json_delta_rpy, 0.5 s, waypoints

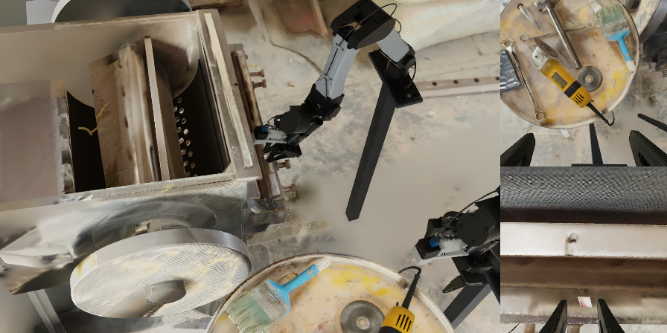R 422 -200 -60, 65 -4 -76, -6 -100 1, 31. L 275 361 322, 50 3 -87, 1 -100 -3, 92. Camera 746 690 1433, -15 -50 -85, -96 29 0

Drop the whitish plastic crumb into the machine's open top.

{"right": {"position": {"x": 4.1, "y": -1.4, "z": 0.0}, "rotation": {"roll": 0.0, "pitch": 0.1, "yaw": -0.4}, "grip": 0.28}, "left": {"position": {"x": 0.1, "y": -0.1, "z": 0.2}, "rotation": {"roll": 0.0, "pitch": -0.1, "yaw": 0.0}}}
